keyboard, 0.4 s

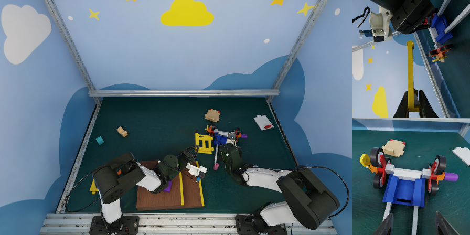R 255 812 463, 16 50 85, 99 -9 -13, 58. L 85 744 418, 70 5 71, -26 95 19, 12. Camera 892, -1 78 63, 100 1 0

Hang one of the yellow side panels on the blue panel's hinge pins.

R> d7 f31 w4 i1 x13 L> x12
